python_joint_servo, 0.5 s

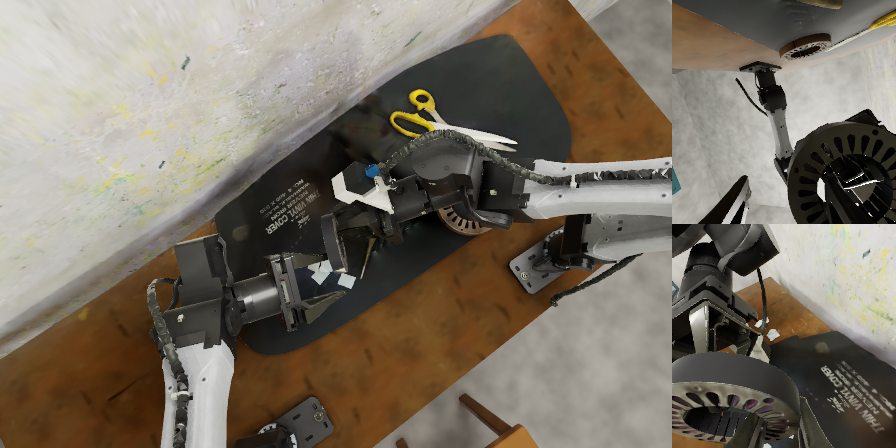R joints 44 83 39 22 -28 5, 245 31 165, 27 90 -33, 89 -37 -26, 24. L joints -20 83 47 -40 73 -91, 183 75 164, -25 -93 -28, 92 -32 23, 54. Camera 153 88 764, 15 -10 -98, -54 -84 0
right.servo_j([0.760, 1.451, 0.679, 0.393, -0.485, 0.096])
right.gripper.move(0.024)
left.servo_j([-0.342, 1.443, 0.823, -0.705, 1.275, -1.584])
left.gripper.move(0.054)

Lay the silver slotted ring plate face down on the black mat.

right.gripper.move(0.000)
left.servo_j([-0.373, 1.403, 0.780, -0.478, 1.263, -1.795])
left.gripper.move(0.053)
